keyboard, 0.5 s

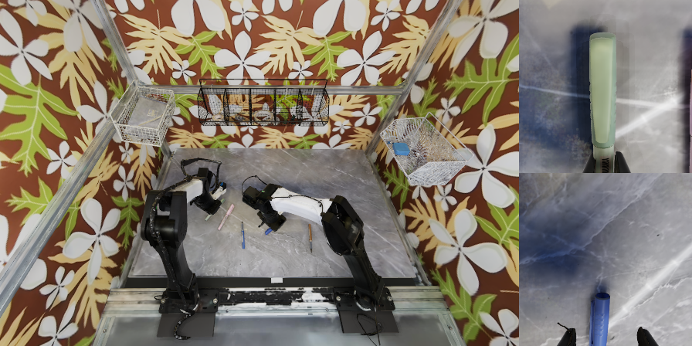R 65 828 395, 18 98 13, 70 -4 -72, 37. L -206 865 476, 11 99 12, 85 -3 -53, 10. Camera 884, 0 78 63, 100 0 0

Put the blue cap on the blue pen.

R> q1 x1 L> a1 w1 x10
